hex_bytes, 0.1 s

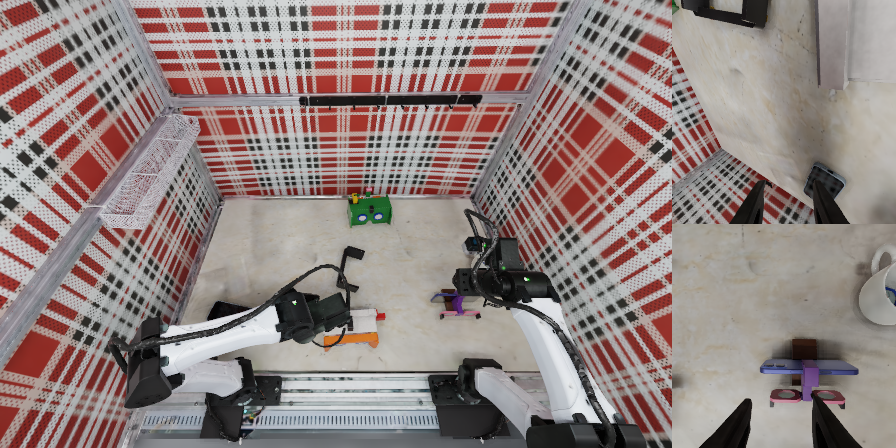R 354 693 359, -2 87 50, 100 1 2, 39. L -89 720 297, -11 80 58, -11 57 -81, 36. Camera 885, 0 77 63, 100 0 0

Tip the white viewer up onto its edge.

80080080080080080098978E7B78177D68076ADA08
